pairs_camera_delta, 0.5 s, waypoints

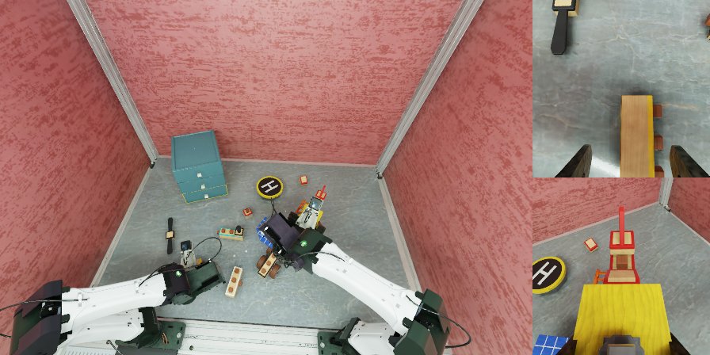R 129 133 737, 38 -28 88, 88 40 -25, 60. L -245 314 807, -19 7 98, 97 -17 20, 61. Camera 896, 1 -64 -77

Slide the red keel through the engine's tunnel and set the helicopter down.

R: position x=+201 y=+18 z=+53 rotation rx=-1.5 ry=+25.8 rz=+25.5 grip=-42 | L: position x=+6 y=-7 z=+6 rotation rx=+3.3 ry=+1.3 rz=-0.6 grip=+1
